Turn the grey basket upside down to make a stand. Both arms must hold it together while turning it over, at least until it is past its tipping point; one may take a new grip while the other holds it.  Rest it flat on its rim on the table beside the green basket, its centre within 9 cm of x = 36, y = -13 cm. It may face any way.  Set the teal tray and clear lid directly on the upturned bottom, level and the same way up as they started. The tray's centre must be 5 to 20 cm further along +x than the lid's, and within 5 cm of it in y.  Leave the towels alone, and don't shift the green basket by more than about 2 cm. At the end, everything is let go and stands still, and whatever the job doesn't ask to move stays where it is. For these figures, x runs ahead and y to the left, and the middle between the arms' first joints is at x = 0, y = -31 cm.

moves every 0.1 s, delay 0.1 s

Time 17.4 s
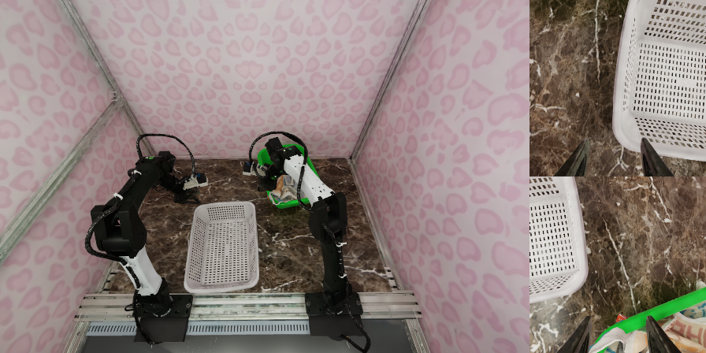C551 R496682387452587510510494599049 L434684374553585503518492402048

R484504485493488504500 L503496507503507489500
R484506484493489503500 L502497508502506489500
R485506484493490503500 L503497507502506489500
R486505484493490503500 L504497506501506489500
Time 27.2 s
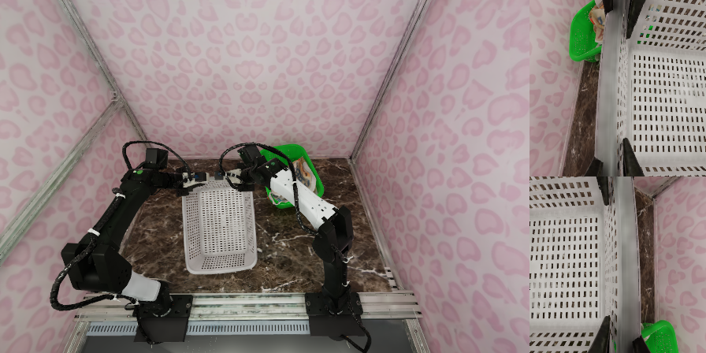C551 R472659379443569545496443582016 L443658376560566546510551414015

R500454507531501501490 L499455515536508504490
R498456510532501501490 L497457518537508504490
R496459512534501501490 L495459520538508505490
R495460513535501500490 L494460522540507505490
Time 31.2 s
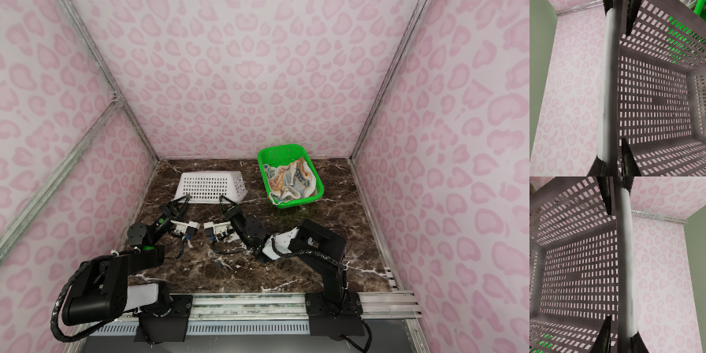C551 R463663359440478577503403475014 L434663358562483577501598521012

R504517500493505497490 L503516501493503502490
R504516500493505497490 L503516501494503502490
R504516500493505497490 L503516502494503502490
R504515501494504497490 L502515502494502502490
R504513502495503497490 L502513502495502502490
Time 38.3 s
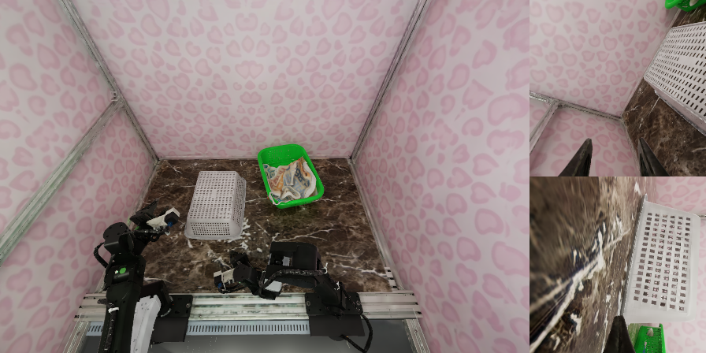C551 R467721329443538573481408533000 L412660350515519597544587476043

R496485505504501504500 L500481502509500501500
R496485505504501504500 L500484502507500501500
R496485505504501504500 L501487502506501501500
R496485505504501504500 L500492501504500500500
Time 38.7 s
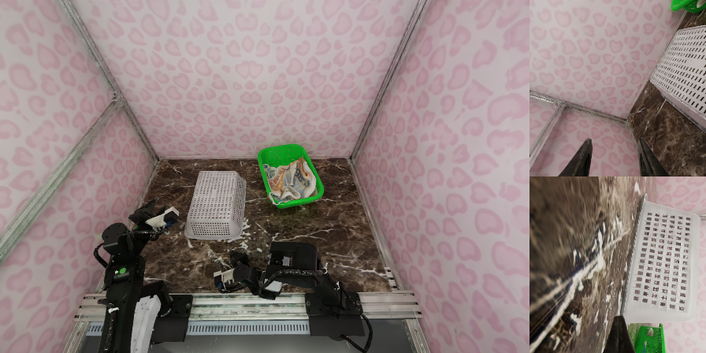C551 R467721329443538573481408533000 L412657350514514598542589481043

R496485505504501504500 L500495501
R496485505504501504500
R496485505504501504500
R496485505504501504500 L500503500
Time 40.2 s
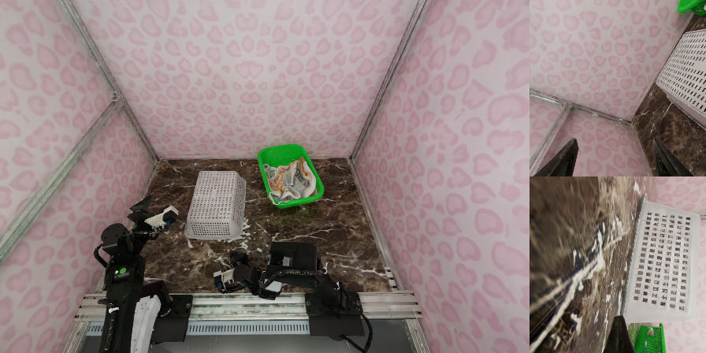C551 R467721327443538573481408533000 L412655350514511598543589484070

R500456485503503503500 L504506512495501493500
R503441498503505504500 L505507517494501490500
R498436509505508509500 L503499514497500492500
R501431521503511512500 L502491515500499491500
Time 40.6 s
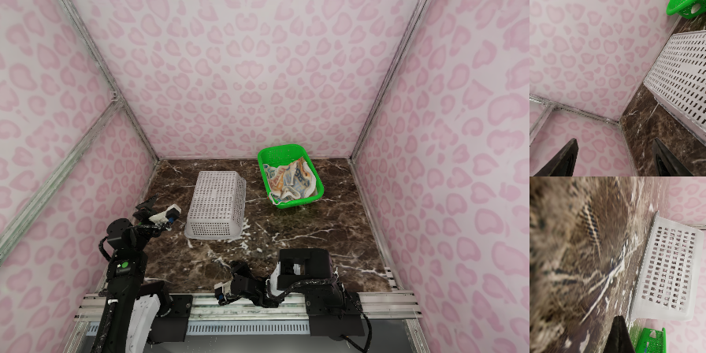C551 R470718319444547568473412538000 L414662355518521596549583473070

R506434529500514512500 L504486517501499489500
R508431535499516513500 L505484519502499489500
R499435531501513515500 L503479514504499492500
R503442534499514515500 L503478518504498491500
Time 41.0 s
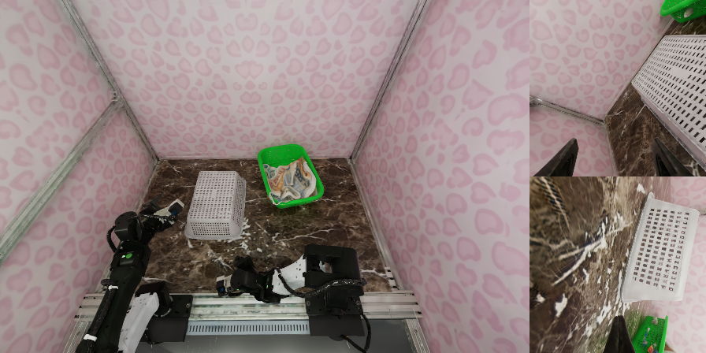C551 R475710323451552570476415547000 L415667359519528594558574466070

R510450537496516514500 L505477522503498488500
R509450537498515514500 L506477522503498489500
R510444539497517516500 L506479526502497488500
R511445538496517517500 L507483529500496486500
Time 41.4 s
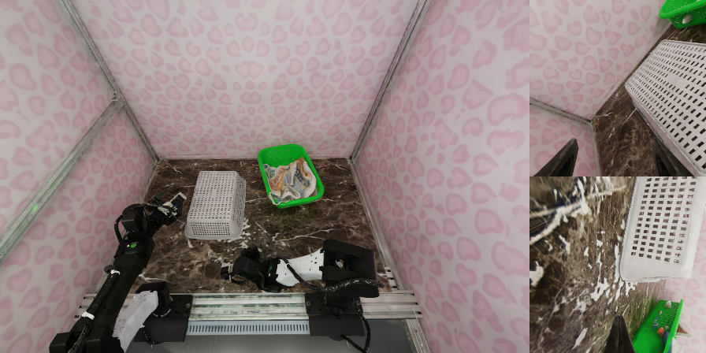C551 R483709329462562568482422560000 L418669365521532593566566463070

R506448534499514516500 L505478525502497489500
R509448534499516516500 L505480529501496487500
R512449533498517516500 L506482532500495486500
R517446535497520517500 L511486540498494484500
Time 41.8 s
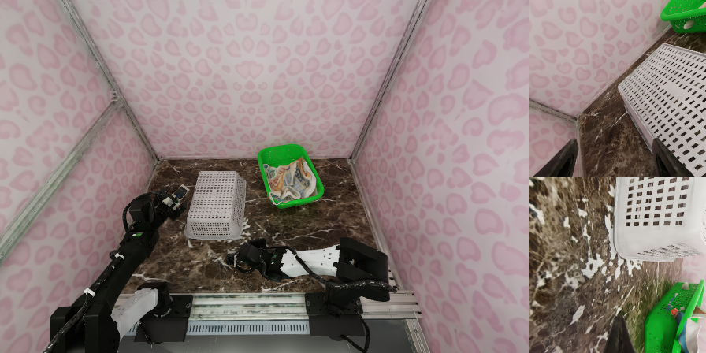C551 R492707333472572564494432573000 L420671372522536591574554460070

R521444538497522518500 L512488543496493483500
R521445533497522517500 L512488544496491483500
R521448530496522516500 L512488545496490483500
R521450527497521515500 L514491545495490483500
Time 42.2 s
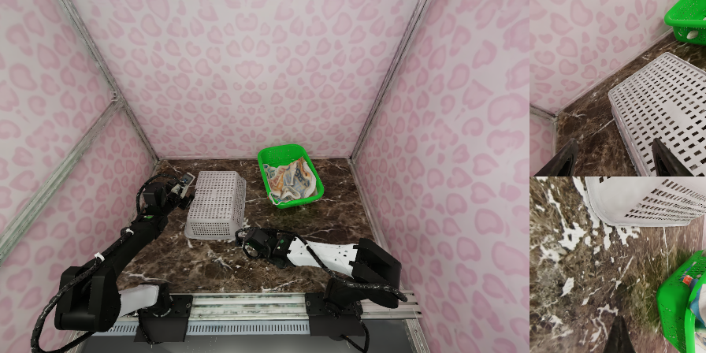C551 R503702339483581557517445582000 L425674385523543587584537460070

R522451526498521515500 L515494544493489484500
R522451524499521515500 L515496543492488485500
R521451523499521515500 L515499542490487486500
R509454523504514513500 L508498529493490490500
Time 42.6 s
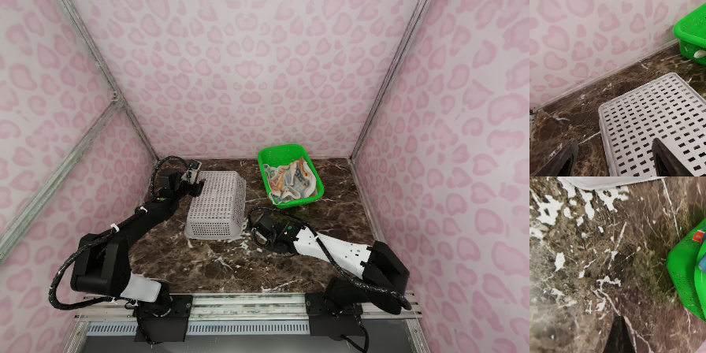C551 R514699340493589545540461583000 L432676399521548585591521465070

R509455522505514513500 L507501529491489492500
R512456521505515512500 L509503531489488493500
R508456524508512512500 L508500528492490494500
R509454524508514512500 L510503528491489495500
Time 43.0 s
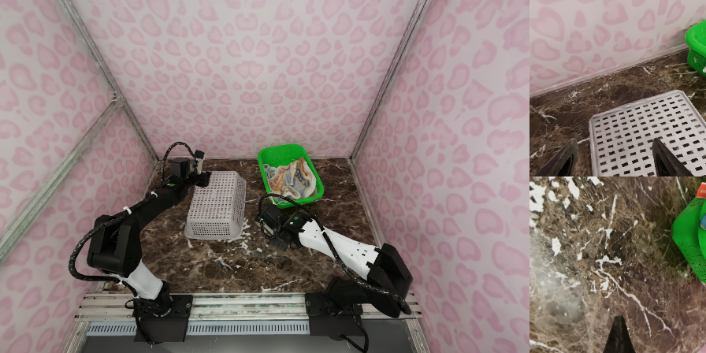C551 R521696339498593535555472578000 L436678409518554582596511473070

R510455522507515512500 L509507528489487496500
R506457524509512511500 L507503527491489497500
R508458523509512511500 L509506527491489498500
R509459521508513511500 L507510527489488499500
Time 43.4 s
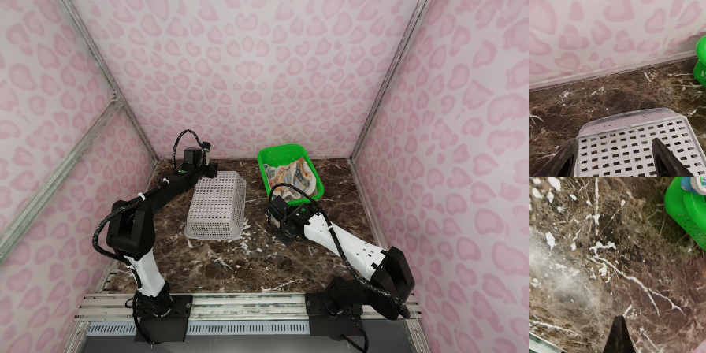C551 R526692337500596527568480570000 L440680417512561578598505481070

R508460523510511510500 L506508527491489500500
R508459523510512510500 L507512528491489500500
R508460521510511509500 L504515525491490501500
R508461521510511509500 L504512528493490501500
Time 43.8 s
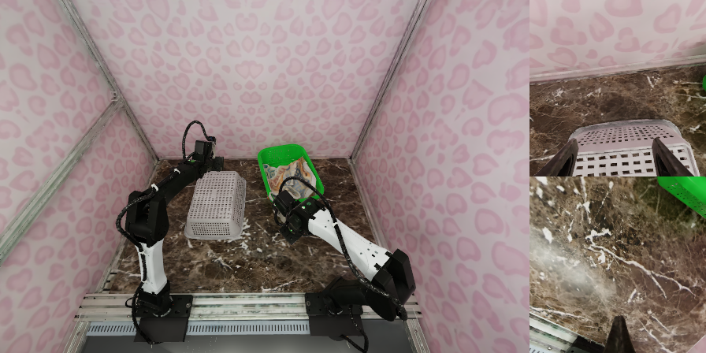C551 R531689336501598518580488559000 L444683428506567574600502490070

R504465523513507508500 L500510516494493501500
R502468523513505507500 L498510511495495501500
R501468524514504507500 L497508510496496502500
R501467526515504507500 L498505515498497502500
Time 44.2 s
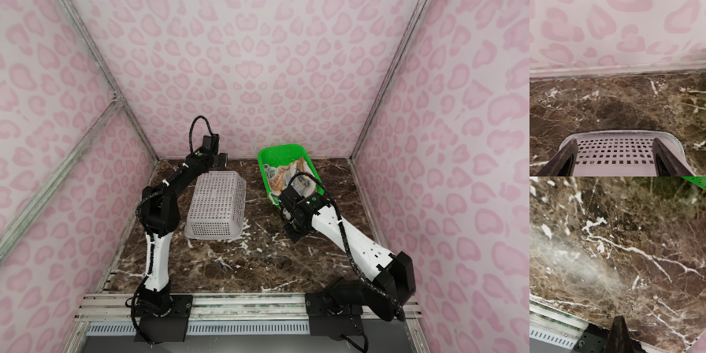C551 R534686334501599512586493550000 L445686434502570571600501495070

R501469527516503507500 L498506514498497502500
R500471527516501506500 L498507510497497502500
R500471528517500506500 L498505509498498502500
R499470529517500506500 L498504508
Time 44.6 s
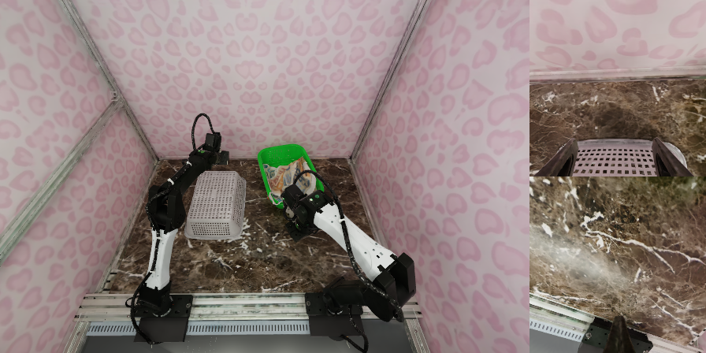C551 R535685333500600509589496545000 L446688438501571571600502497070

R499471530517500505500 L498504508499498501500
R499471529517500505500 L498503509
R499473530518499505500 L497502507
R498475530518498504500 L497502504
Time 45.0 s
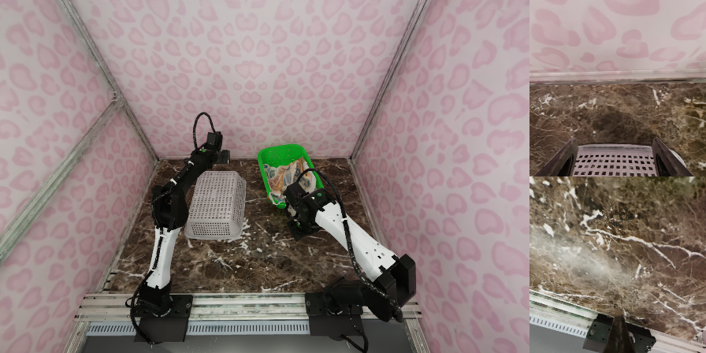C551 R536683332499600507591498541000 L446690440501571570600501498070

R497476531519497504500 L496501501
R497476531519496504500 L496499502
R496476532519496504500 L496499502
R496476532519496504500 L496499502
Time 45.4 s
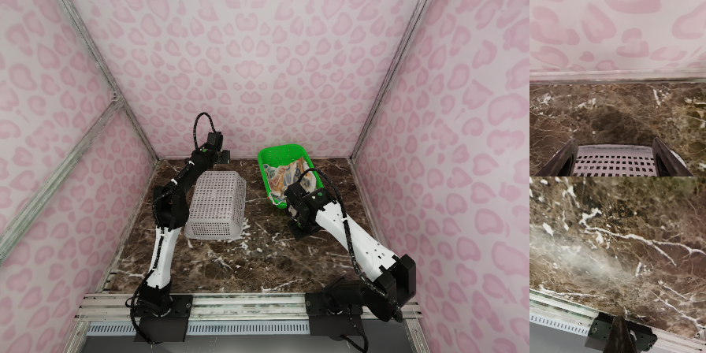C551 R536683332499600507592498540000 L446690440500571570600501498070

R496478530518496504500 L497499502
R496484525515496503500 L498500501
R497491519511497502500 L498501501
R497496514507497501500
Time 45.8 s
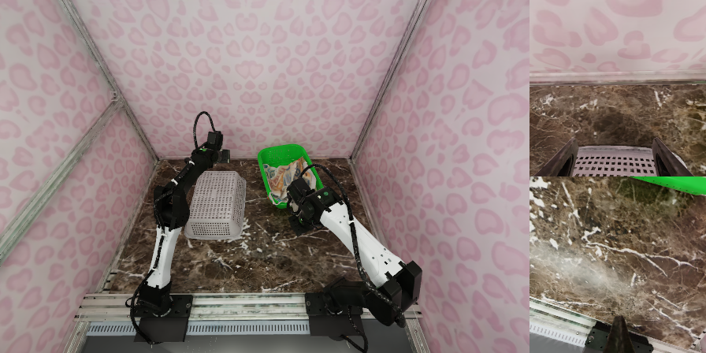C551 R536678337495598519591496542000 L446690440499571570600502499070

R497498510505499501500
R498499505
R498500502
hold
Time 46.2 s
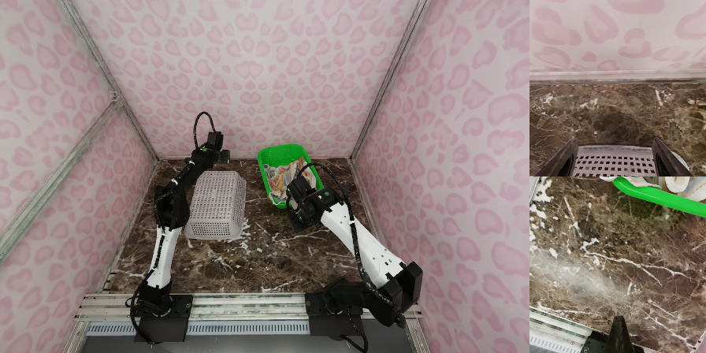C551 R535677340494597523590495543000 L446690440499572570600502499070

R500501498
R500501497
R500501497
R500502498
R500502498
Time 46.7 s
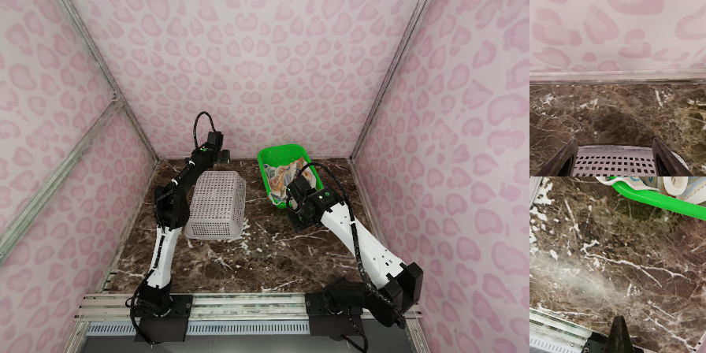C551 R535677340494597524590495543000 L446690440499572570600502499070

R500502498
R500502498
R501502498
R501502498 L501514503497501498500
R501502498 L502529506495502497500
R500502498 L503541507493503495500
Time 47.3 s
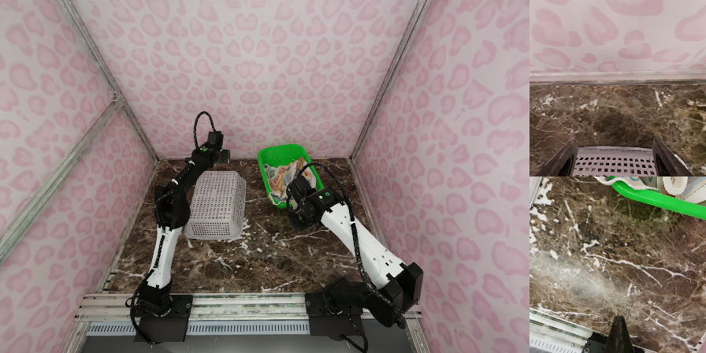C551 R535677340494597524590495543000 L446691442500571570600502499070

L502546503493503496500
L499540502496502496500
L499525497499501497500
L499516493501501497500
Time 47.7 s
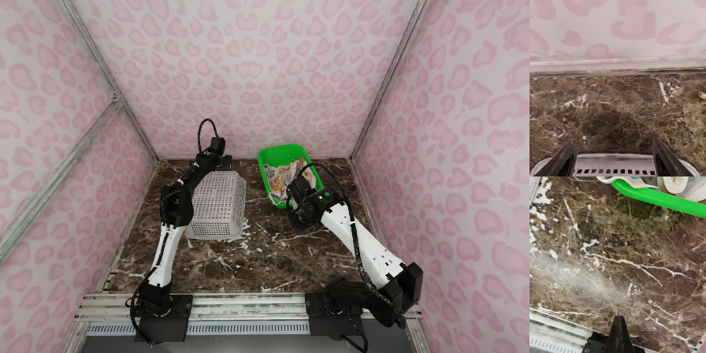C551 R535677340494597523590495542000 L447705442502576565600500497070

L500506484501501497500
L500493476502501497500
L501478472504501497500
L503466472507501496500
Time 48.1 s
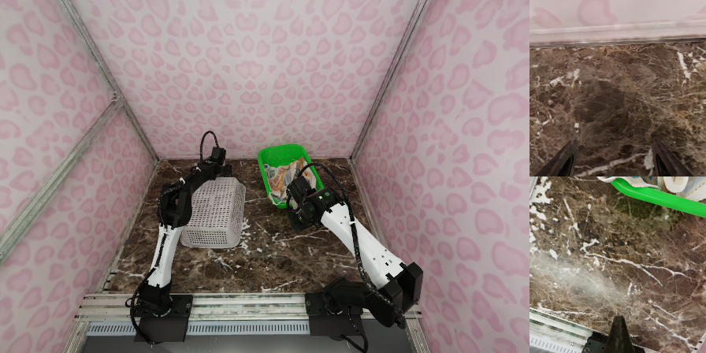C551 R535677340494597523590495542000 L444715434501580560600501497070

L503465473508500495500
L504469473508500496500
L506473477507500496500
L505476480506500497500
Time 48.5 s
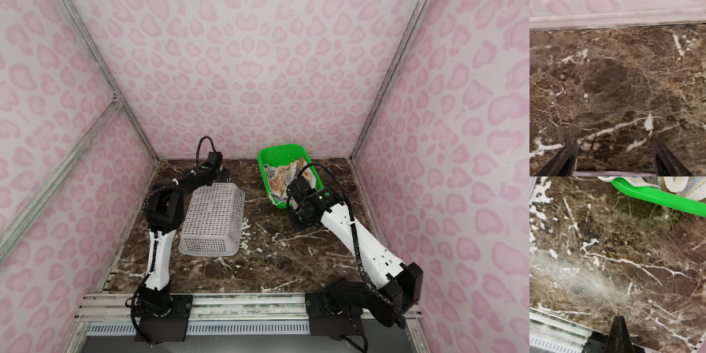C551 R535677340495597523590495542000 L444712425502579562600500496070

L503467489506500497500
L501458495505499497500
L501441495505499497500
L501426492504499498500
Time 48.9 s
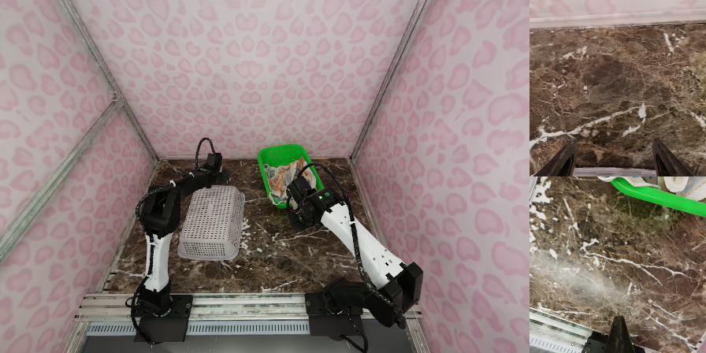C551 R535677340495597523590495542000 L445708423503578563600500496070

L501434493504499498500
L501449493504499498500
L499472491
L499487490
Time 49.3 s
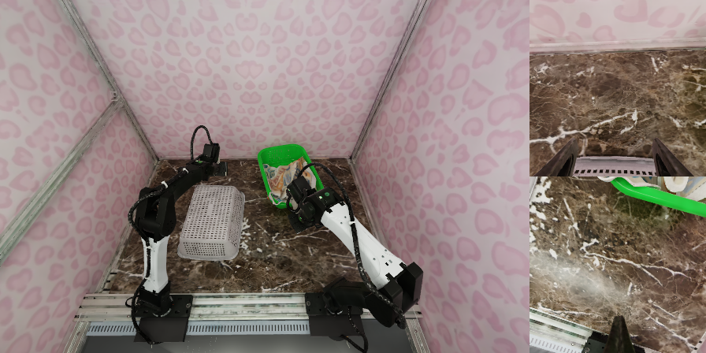C551 R535677340495597523590495542000 L445694423504575566600499496070

L499489492
L500487493
L500486495
L500487496
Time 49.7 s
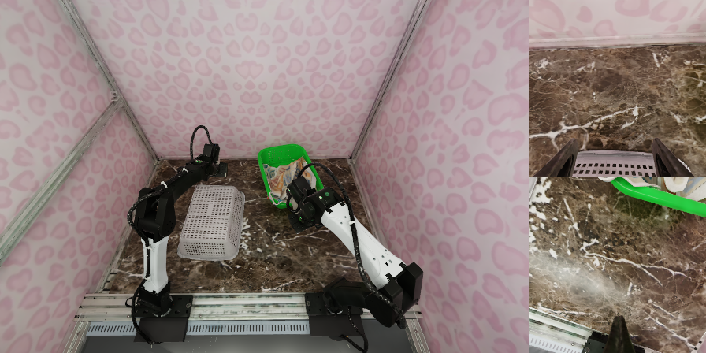C551 R535677340495597523590495542000 L445693422504576565600498496070

L500492497
L499500498
L499507498
L500508499
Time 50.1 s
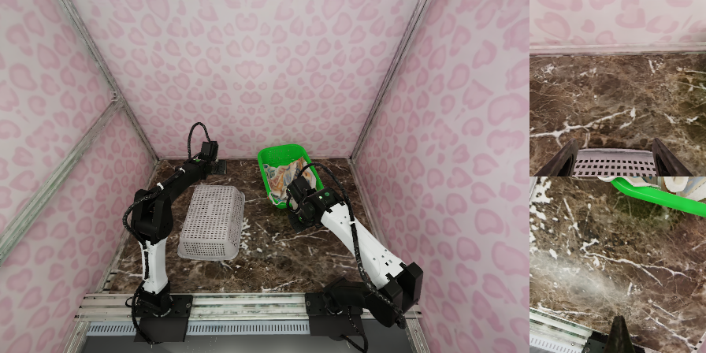C551 R535677340495597523590495542000 L445689421504575566600498497070

L500506500
L500504501
L500504501
L500503501
L500503501
L500503501
L500503501
R514505502499508500540 L500503501500500500527
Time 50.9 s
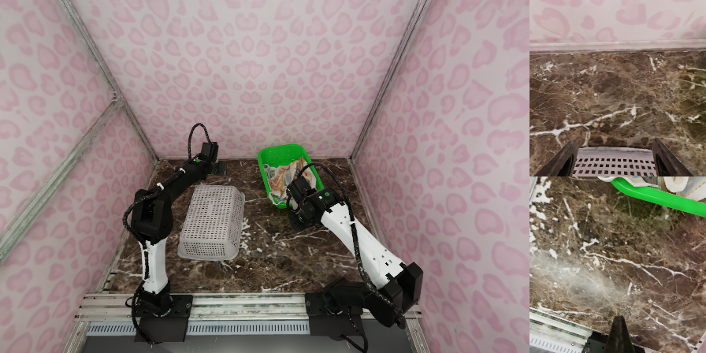C551 R535677340495597523590495542000 L445690421504575566600498497070

R528510504498516501540 L500503501500500500527
R539514504498523501540 L500503501500500500514
R541512504499525502540 L500503501
R538510503501525503540 L500503501
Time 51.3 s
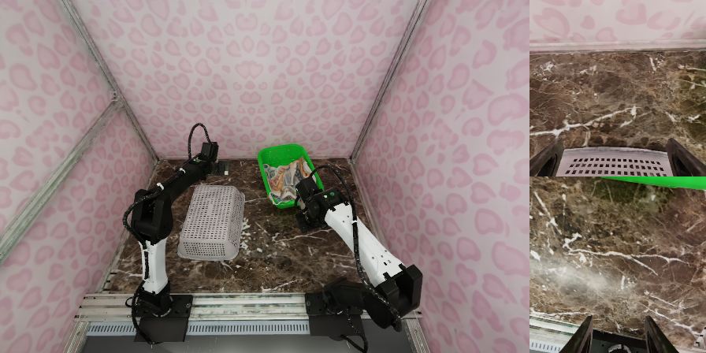C551 R546683340500598518597495524066 L445690421504575566600498497096

R537510502501525503531 L500503501
R535511500501525503515 L500503501
R534511498502525503506 L500503501
R530510498502523503500 L508500488500503500500
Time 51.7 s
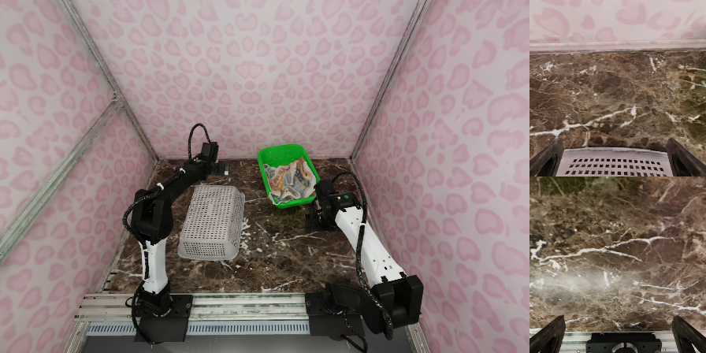C551 R559687338504599515600496497096 L445690421504575566600498497096

R526508497502521503500 L515498475501506500500
R522506498502518503500 L521493464501509500500
R521507497502517503500 L525473462505511499500
R521508495502517502500 L525455467510511497500
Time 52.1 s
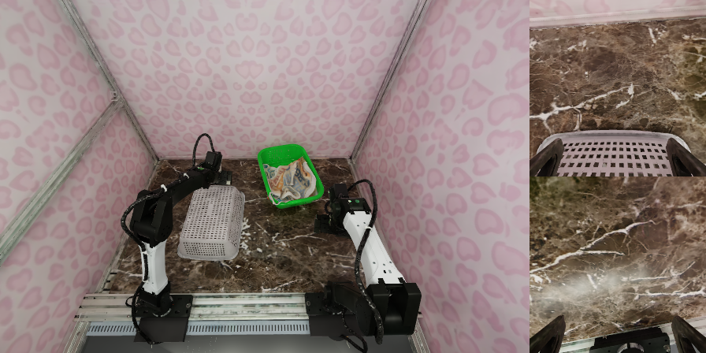C551 R567691336505599513597498475096 L449699410506580560600500491096

R520507495502517502500 L523454469511511496500
R520507494503518502500 L521462466509511496500
R520507494503518502500 L520470463507512497500
R519507493502518502500 L520474462506512497500
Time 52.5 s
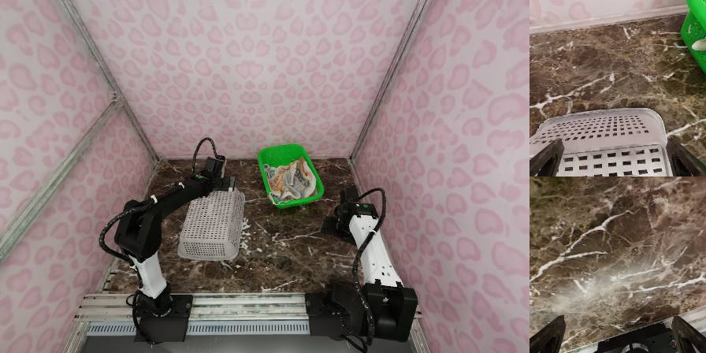C551 R574694332506599511590499457096 L455692398513576564598499481096

R518506492502517502500 L519473461506513497500
R518506491502517502500 L518471460507513497500
R517506490502517501500 L517472460507513497500
R517504490502517501500 L516473459506513497500
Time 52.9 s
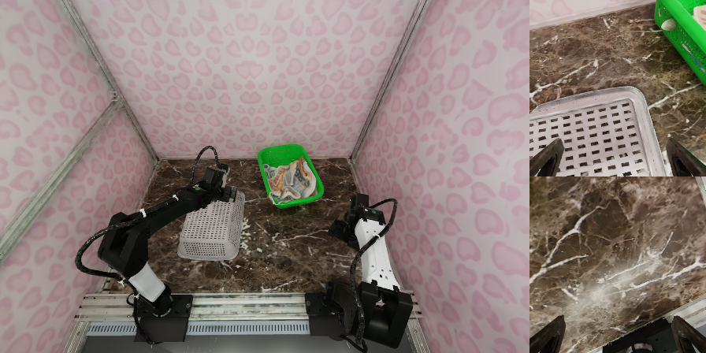C551 R580697328507599509581500441096 L460689385520574564596499471096

R516503490502518501500 L514474459506513497500
R516503489502518501500 L512476459505513497500
R515502488502518502500 L510477457505513497500
R514501487501518502500 L509479456505514497500
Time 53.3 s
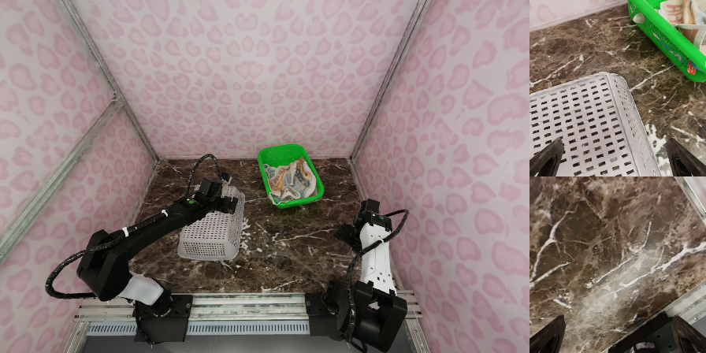C551 R585698324507599508568501427096 L463684372528572564592499460096

R513500487501517502500 L508481455504514498500
R511500485500517502500 L507483454503515498500
R509500482500517502500 L507485453502515499500
R508500481500517502500 L506488452501515500500
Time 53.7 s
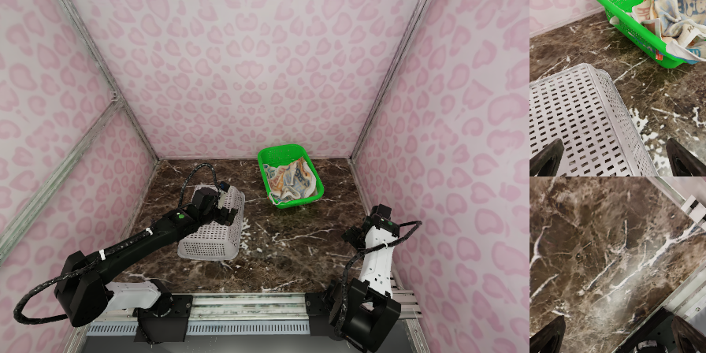C551 R590698319508599507553502416096 L465680358538568563586499449096

R507500480500518503500 L508491451501517501500
R507500479499519503500 L509493451500518501500
R505500481499517503500 L508496456500517502500
R504500480499518503500 L512497457499519502500
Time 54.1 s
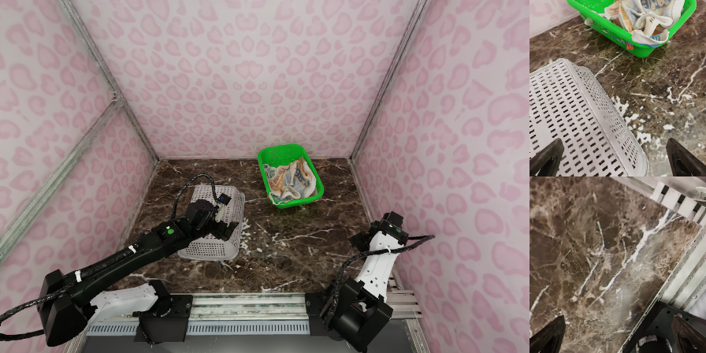C551 R593698313508600505536502407096 L469677345548567558577500436096

R503500478500520503500 L516499456499521503500
R502500481500517503500 L514500463499518503500
R501501481500518503500 L516501462499519503500
R501501480499519504500 L517501461499520503500
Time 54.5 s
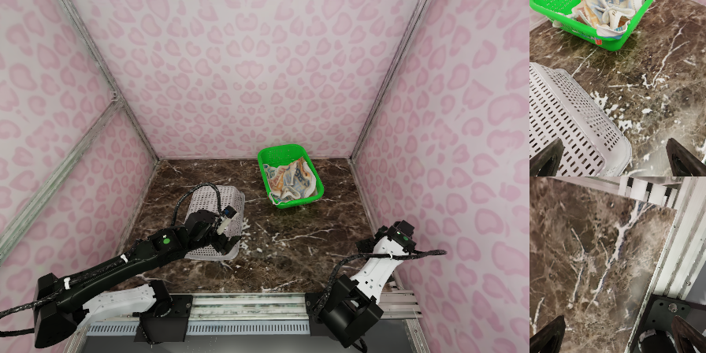C551 R595698308507600504518503402096 L474677334555568548565502424096

R500501483499516503500 L514500467500517502500
R500500482500518503500 L514499465500519502500
R500500481500519503500 L514499462500520502500
R500500483500517503500 L512499466500517502500
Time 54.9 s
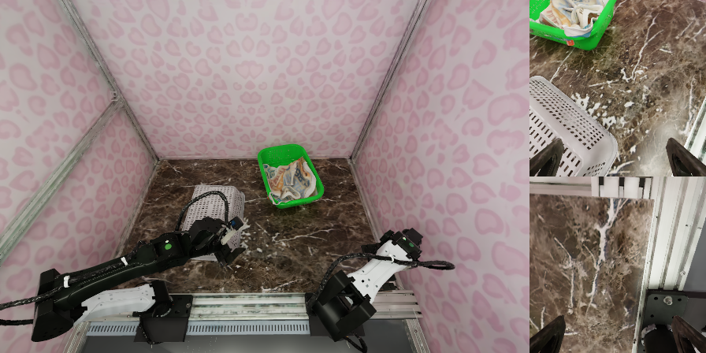C551 R597698302506600503498504400096 L480678324561570538550503414096

R500500483500517503500 L512498463500519502500
R500500483500519502500 L512498461500520502500
R500500485500516502500 L509498466500518502500
R500500484500517502500 L509498463500519502500
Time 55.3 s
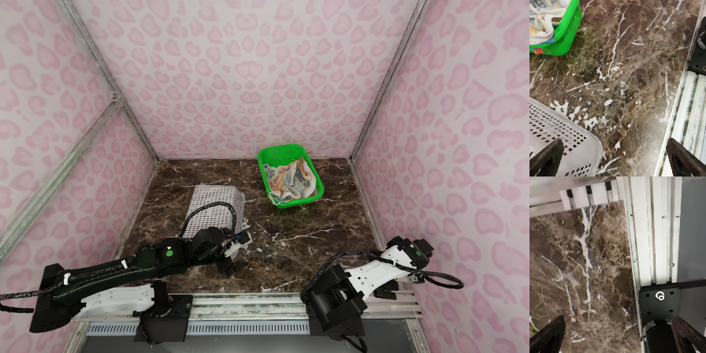C551 R598698297505600503479504402096 L485679314565571527534505406096

R501500483500519502500 L509498460500520502500
R501500486500517502500 L507497465499517502500
R501501485501518501500 L507497463499519502500
R501501483501519501500 L508498461500520502500
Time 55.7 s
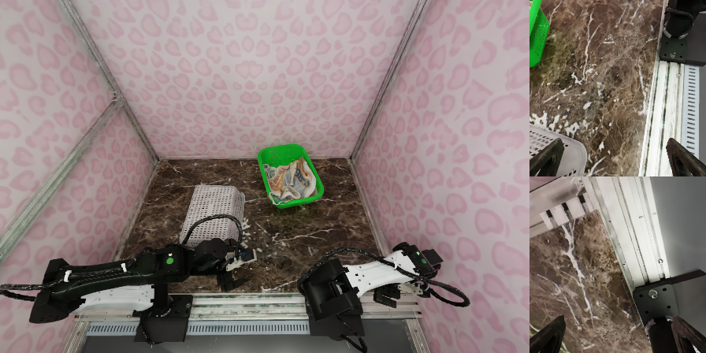C551 R599698293505600502462504408096 L487680304567573516518505402096

R500501485500516501500 L507496467500517501500
R500500486500516501500 L512496464499519501500
R500500485501518501500 L516497464499519502500
R500500485501517501500 L516495468500517501500
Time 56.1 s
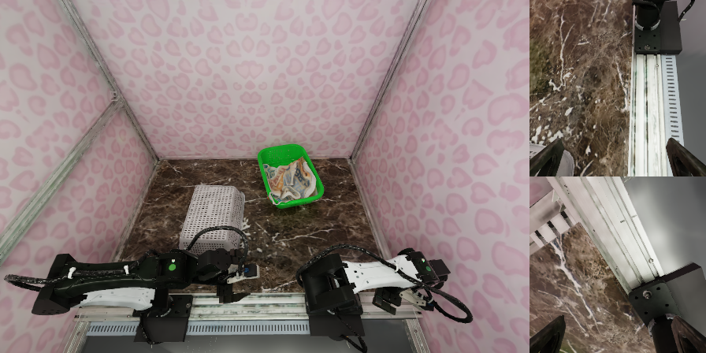C551 R600698287505600501445504417096 L490683294565576505501506400096

R500500485500517501500 L523493467499518500500
R500500485500516501500 L528491469499517499500
R500500485500517501500 L532491469499516499500
R501502481498517500500 L536492468499516498500
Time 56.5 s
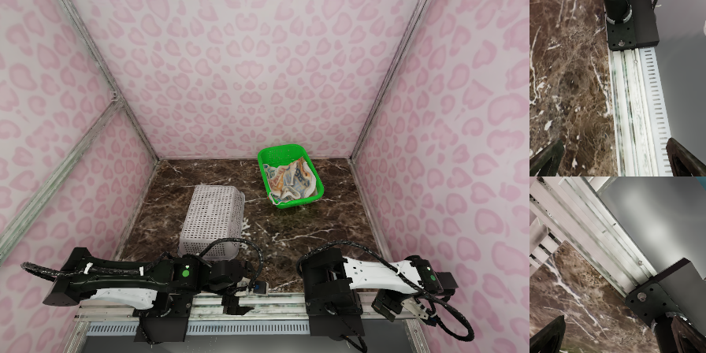C551 R600698282505600501431504428096 L497687285560580495485505401096

R503502479496516498500 L538491469499515498500
R505503476495516497500 L540490469499515497500
R508504472491515496500 L540491468498515498500
R511505468488513495500 L539492467498514498500
